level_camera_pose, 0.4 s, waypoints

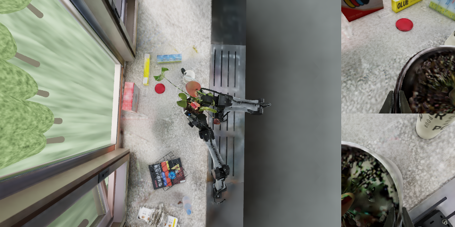R 235 1264 198, -36 91 22, 65 7 75, 11. L 121 1269 84, -57 64 51, 65 -3 76, 9. Camera 1437, 0 100 7, 100 0 0
R559816299464591522565507575011 L530817271443564551565497576009

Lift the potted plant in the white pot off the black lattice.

R557821300467591524566504575000 L529824273446567551564494577000
